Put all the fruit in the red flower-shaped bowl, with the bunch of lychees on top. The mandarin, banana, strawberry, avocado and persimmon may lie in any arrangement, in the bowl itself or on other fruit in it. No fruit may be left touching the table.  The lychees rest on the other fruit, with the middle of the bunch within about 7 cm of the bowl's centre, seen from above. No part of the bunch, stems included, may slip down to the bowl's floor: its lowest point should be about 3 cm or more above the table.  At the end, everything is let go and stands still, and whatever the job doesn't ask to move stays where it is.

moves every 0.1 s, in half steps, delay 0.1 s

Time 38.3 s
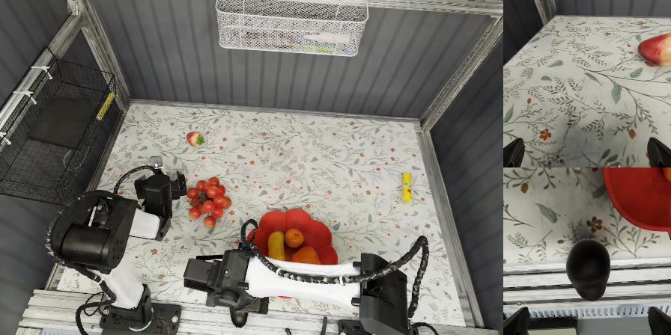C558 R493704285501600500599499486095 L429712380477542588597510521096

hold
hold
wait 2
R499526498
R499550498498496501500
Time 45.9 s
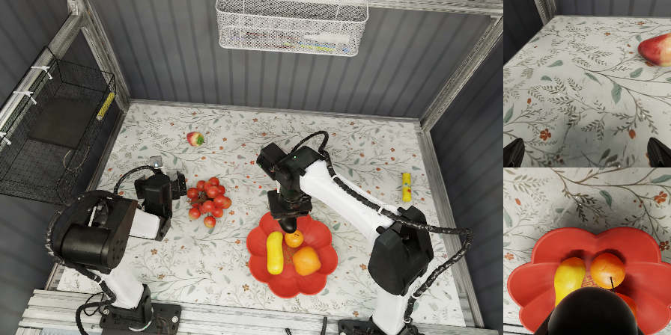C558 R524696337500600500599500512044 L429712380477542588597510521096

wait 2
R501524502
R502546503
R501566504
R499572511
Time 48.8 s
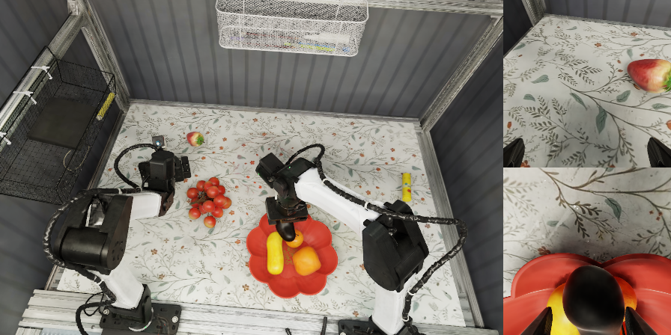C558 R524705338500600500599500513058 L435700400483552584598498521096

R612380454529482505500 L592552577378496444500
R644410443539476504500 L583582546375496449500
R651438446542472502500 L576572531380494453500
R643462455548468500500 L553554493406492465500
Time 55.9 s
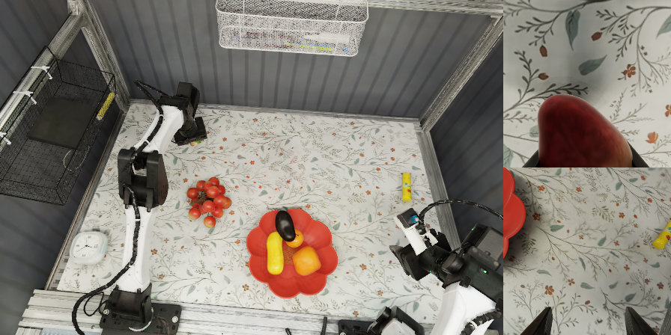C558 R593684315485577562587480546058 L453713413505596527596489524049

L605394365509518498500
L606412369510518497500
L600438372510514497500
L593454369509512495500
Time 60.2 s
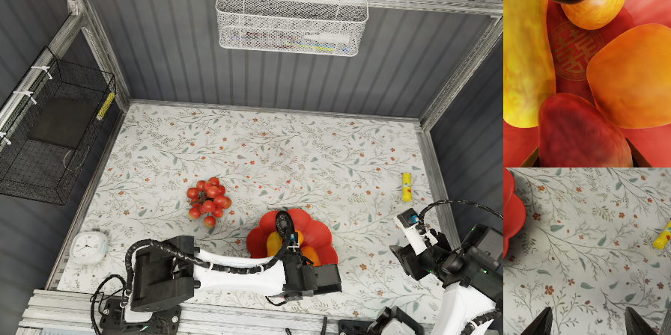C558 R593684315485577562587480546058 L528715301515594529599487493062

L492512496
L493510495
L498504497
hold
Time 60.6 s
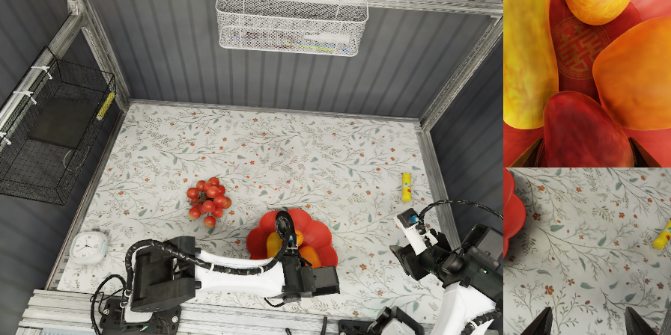C558 R593684315485577562587480546058 L527717300514595529599487493063

hold
hold
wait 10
L495468497
L491440492
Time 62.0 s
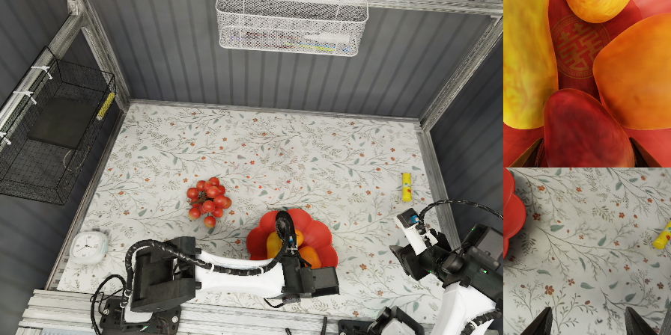C558 R593684315485577562587480546058 L527717300514595529599487493063

L482390487
L480348485502502499500
L444352514498510504500
L404378543494520515500
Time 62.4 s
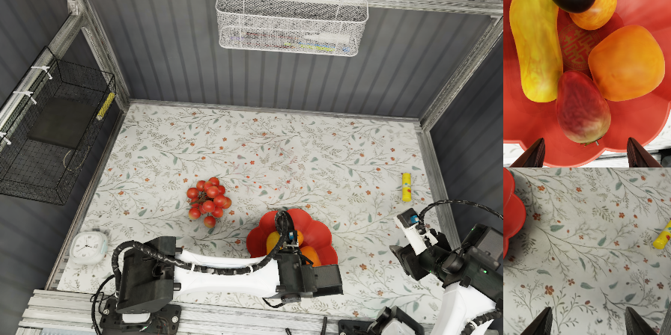C558 R593684315485577562587480546058 L526698298518594529598483492063

L364428570490530526494
L354456586485536530494
L356480582483546529488
L364488576478552527491
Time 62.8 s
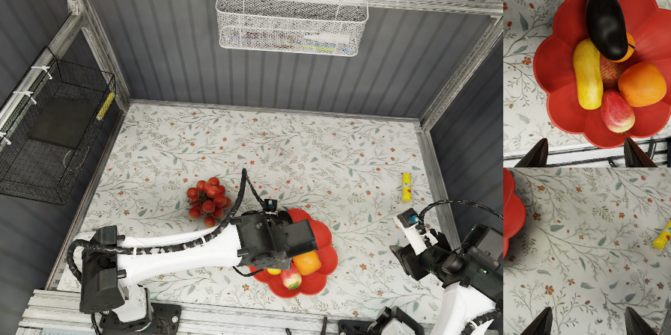C558 R593684315485577562587480546058 L505687314512596526598492484054

L372492574478558523489
L375492574478560520493
L378496575477562516491
L379496573476562514495
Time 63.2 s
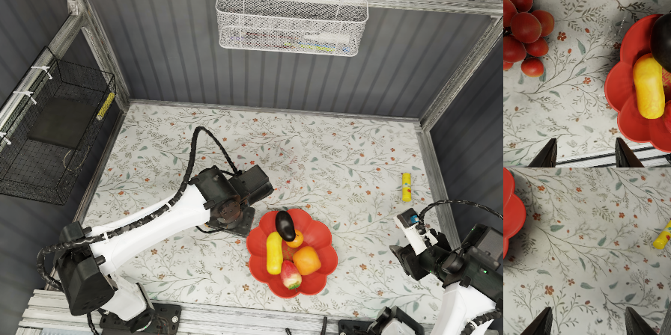C558 R593684315485577562587480546058 L484686331504599516594501467041

L385496577476564512500
L393496581476564509500
L414502572478560505500
L431508558478552502500
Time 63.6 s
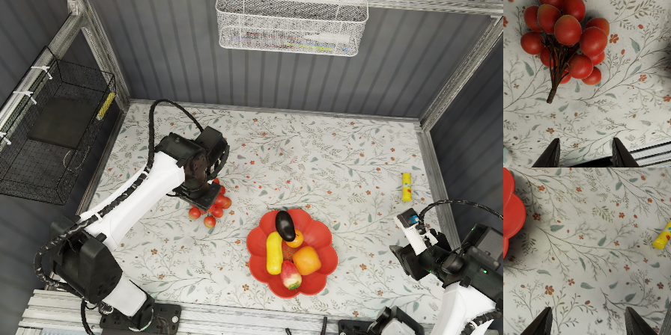C558 R593684315485577562587480546058 L463685346498600506586505449039

L467504529483540498500
L492500512489528496500
L506498498492520493500
L510498497494512492500
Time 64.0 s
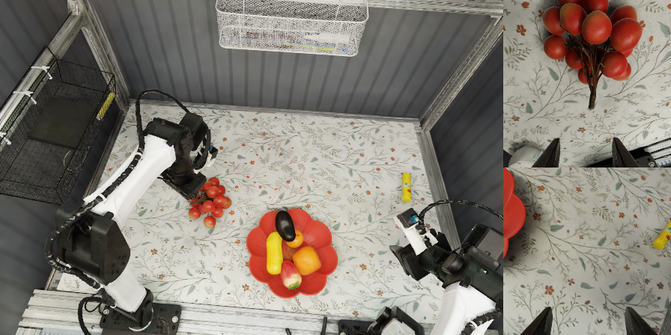C558 R593684315485577562587480546058 L457686350496600502577504437039

L512498498494508492500
L512498498494504492500
L511498501495502494500
L508500501
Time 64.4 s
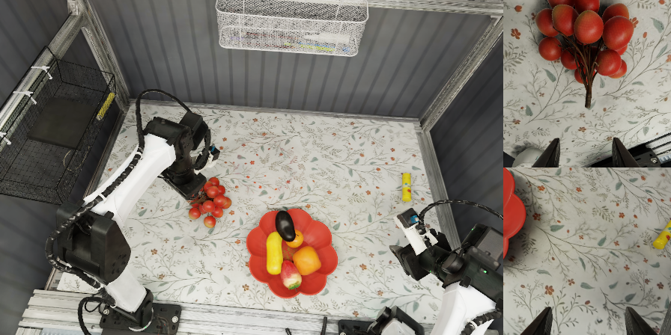C558 R593684315485577562587480546058 L458686349499600500575501434039

hold
hold
hold
hold
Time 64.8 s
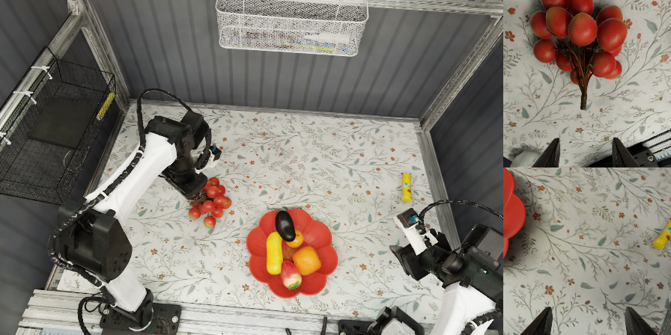C558 R593684315485577562587480546058 L459686349500600499575499434039

hold
L496526501
L496552501
L494576499
L497584502
L500572510509500498500
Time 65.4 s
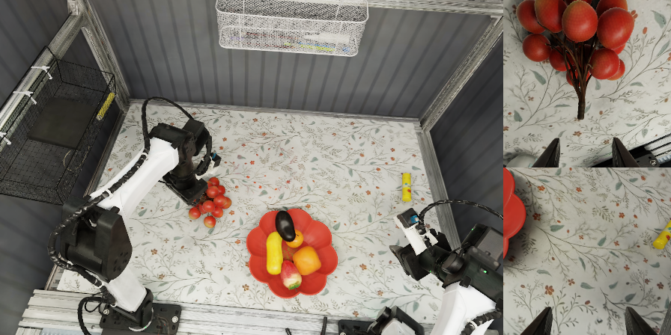C558 R593684315485577562587480546058 L458695347498600495575498434039

L503560516510500497500
L503546516510500497500
L503536516509500498500
L502526512507500499500
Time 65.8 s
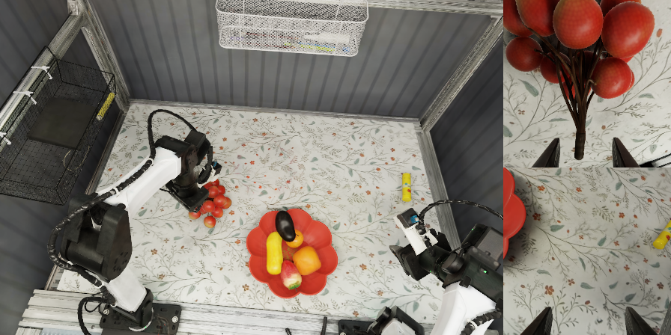C558 R593684315485577562587480546058 L458703348499600497575499434039

L501518507
L498514504
L497512500
L496512498
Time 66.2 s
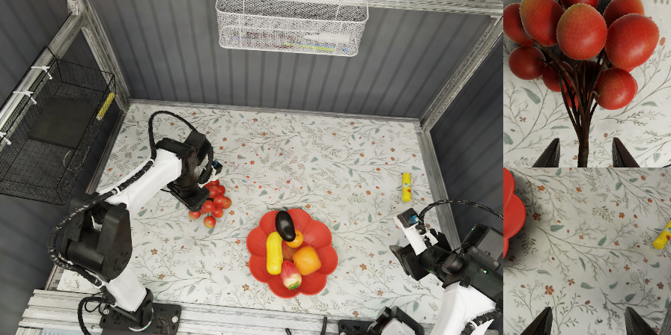C558 R593684315485577562587480546058 L459704349500600499575499434039

L496510498
L497504500
hold
hold
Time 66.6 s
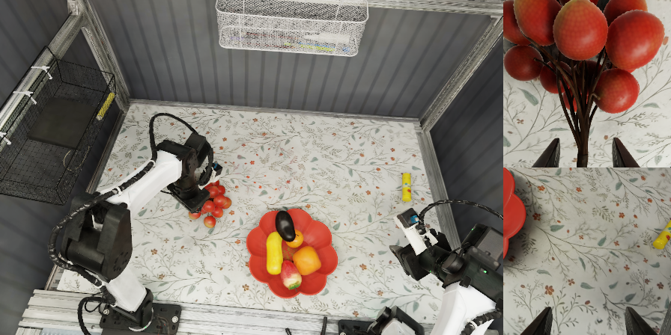C558 R593684315485577562587480546058 L458705349500600499575499434039

hold
hold
L499498498500500500491
L499498498500500500491
L500498500500500500482
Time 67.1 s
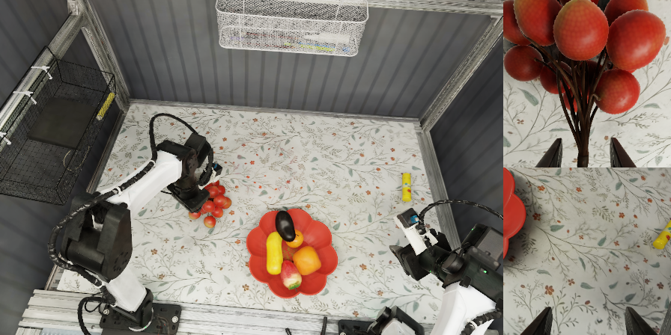C558 R593684315485577562587480546058 L458705349500600499575499434031

L500498500500500500482
L500498500500500500484
L500498500500500500488
L500498500499500498491
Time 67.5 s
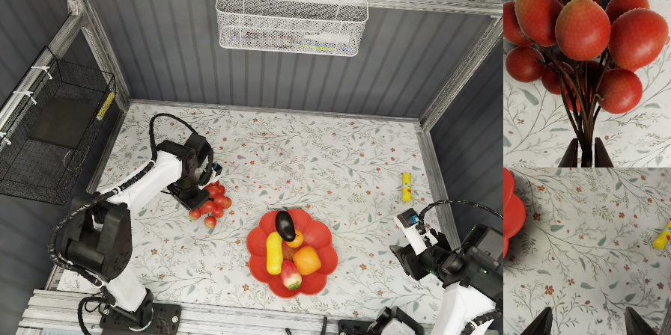C558 R593684315485577562587480546058 L458705349500600499575500434009

L500498500499500498492
L500498500499500498492
L500498500500500500495
hold
L500474500
L502452499
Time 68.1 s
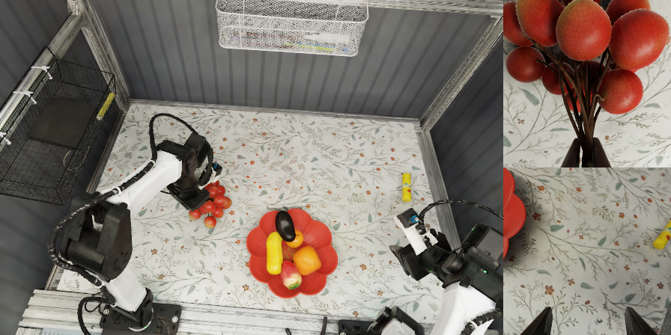C558 R593684315485577562587480546058 L458705349500600499575499434008

L521418488502510499493
L542394479505520496493
L570394457505534496493
L591400437505546496493
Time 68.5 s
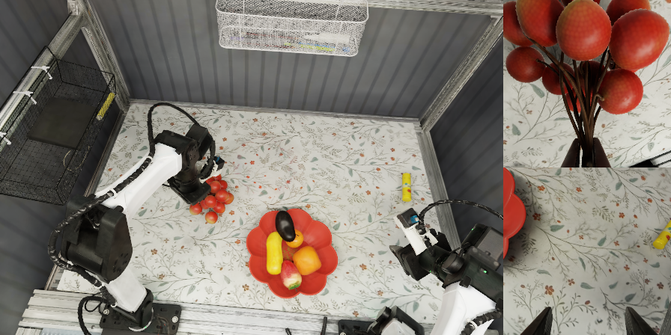C558 R593684315485577562587480546058 L463693348501600501570500429008

L599420426503552498493
L601434424504554499493
L604446425506556498493
L608452427507558497493
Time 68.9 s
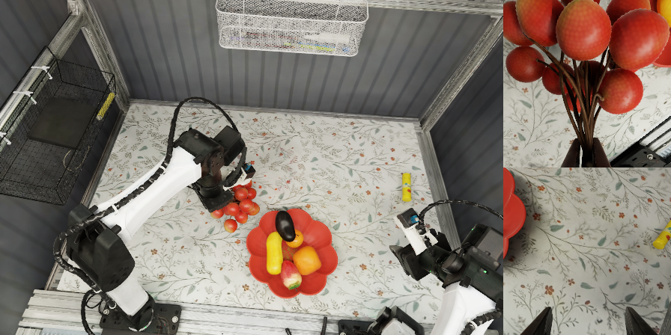C558 R593684315485577562587480546058 L481682337503600503546501411008

L611464431509558498493
L614474434508558501493
L616484437510558502493
L616488437511558501493
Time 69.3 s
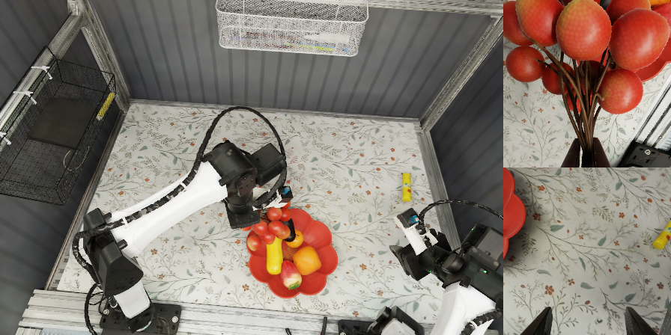C558 R593684315485577562587480546058 L500676325506600505515504401008

L601492447511552501493
L586496454510544500493
L552498476507528502493
L528500490506514501493
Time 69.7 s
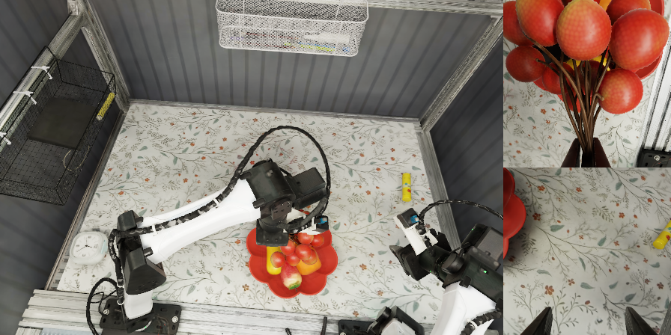C558 R593684315485577562587480546058 L515675316508599508490508401008

L512500498503506500493
L507498499
L507498499
L508498501
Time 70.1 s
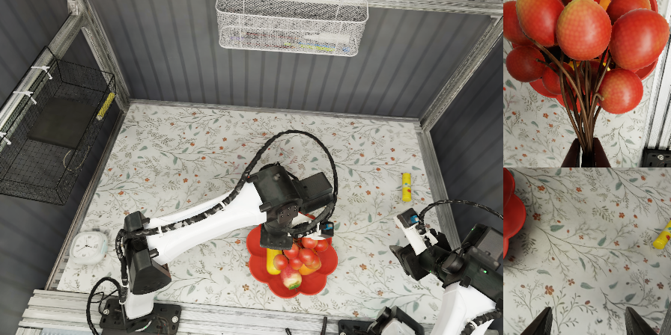C558 R593684315485577562587480546058 L515675316507599508488509401008

L508498501
L508500501
L506502501
L504502499
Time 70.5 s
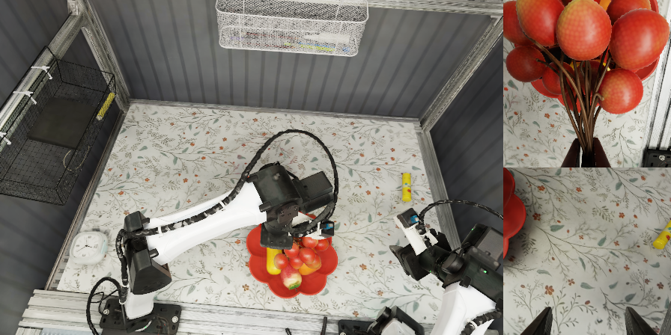C558 R593684315485577562587480546058 L515675316507599508488509401008

L504500499
L504500499
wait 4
L502526499503500500493
L502550499506498501493
L498568497506498501493
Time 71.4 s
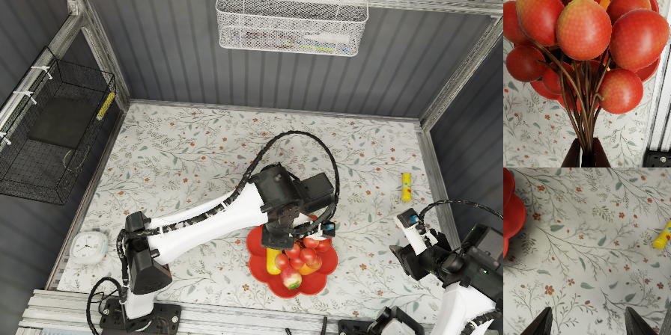C558 R593684315485577562587480546058 L516679316506599509487510401008

L497558500509496495493
L502530503511494488493
L506510508510494487493
L504498505507496489493
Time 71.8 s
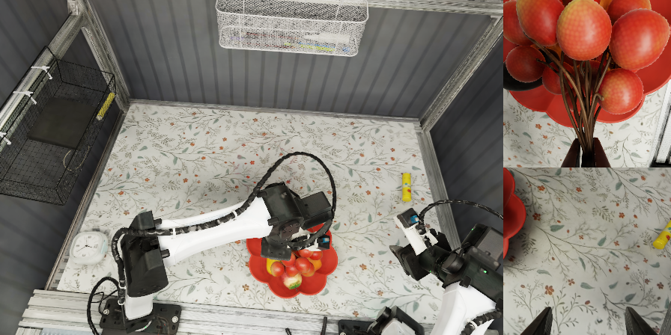C558 R593684315485577562587480546058 L516690315504599511487512402008

L500496503504496492493
L494494499503496495493
L490492498
L489490496500496497524
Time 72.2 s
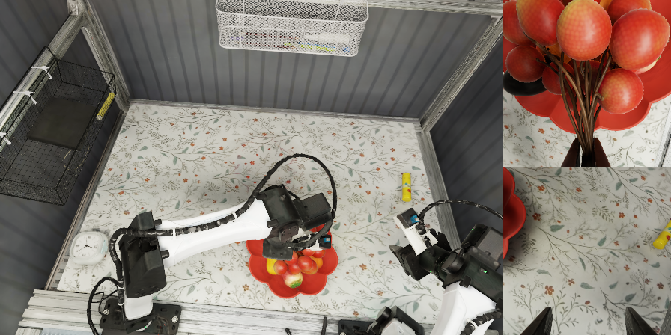C558 R593684315485577562587480546058 L517691316506599513487514402008

L489488496500496497524
L490488498500498497519
L492494496
L493500498
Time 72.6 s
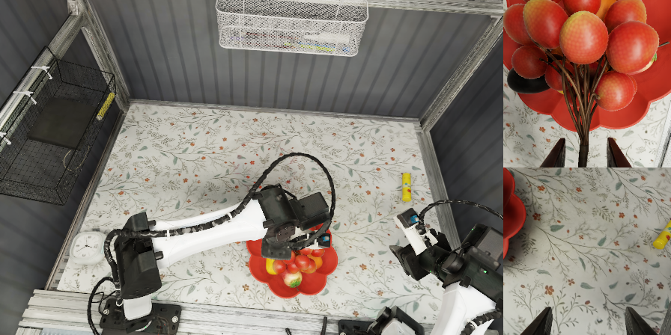C558 R593684315485577562587480546058 L516689316508599514489515402030

L497504500
hold
hold
hold
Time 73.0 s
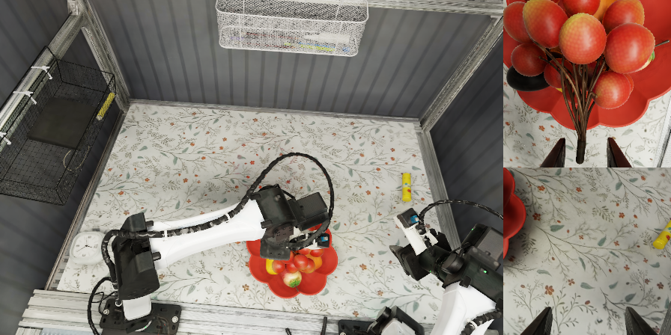C558 R593684315485577562587480546058 L516689316508599514489515402030

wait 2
L499480496
L498456494
L477424480
L457406468
L435420460
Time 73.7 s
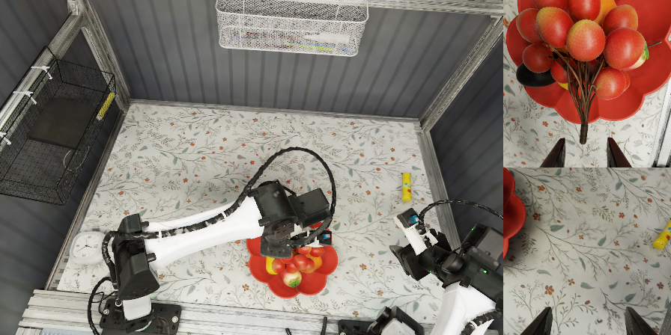C558 R593684315485577562587480546058 L515681314509599514489515402030

L429426462
L449450474
L472474487
L488490494
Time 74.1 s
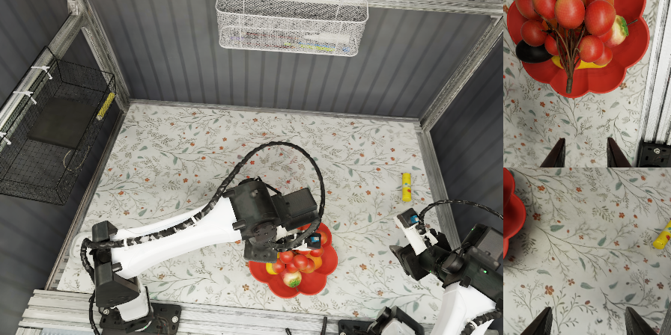C558 R593684315485577562587480546058 L506672309508599513489514402031

L496494498
L499492498
L500494500
L500492500
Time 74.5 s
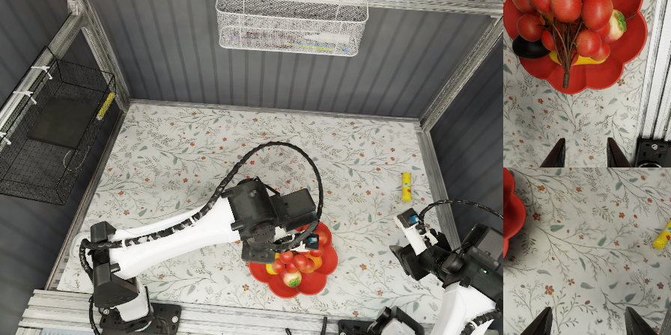C558 R593684315485577562587480546058 L506672309507599513489514402031

L501494502
hold
hold
hold
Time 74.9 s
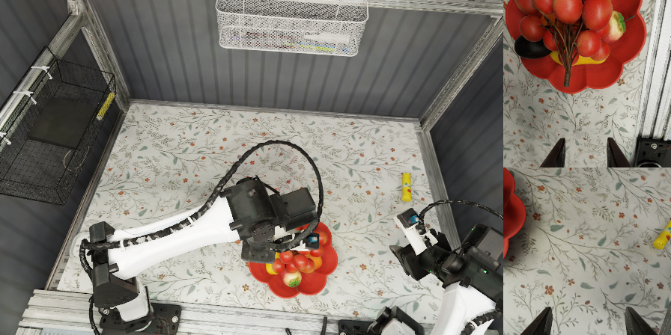C558 R593684315485577562587480546058 L506671309508599513489514402031

hold
hold
hold
hold
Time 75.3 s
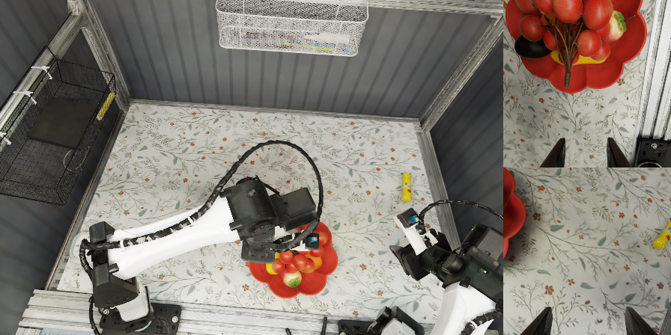C558 R593684315485577562587480546058 L506671309508599513489514402031

hold
hold
hold
hold
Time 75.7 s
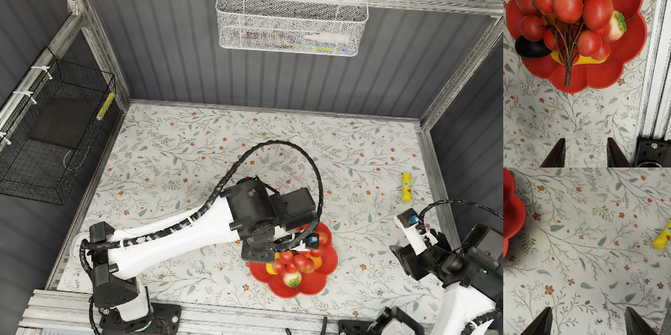C558 R593684315485577562587480546058 L506671309508599513489514402031

hold
hold
hold
hold
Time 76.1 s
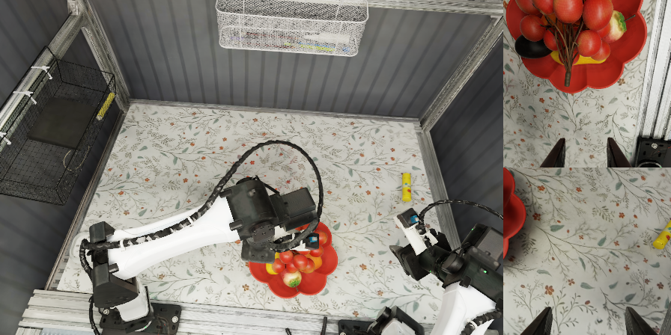C558 R593684315485577562587480546058 L506671309508599513489514402031

done
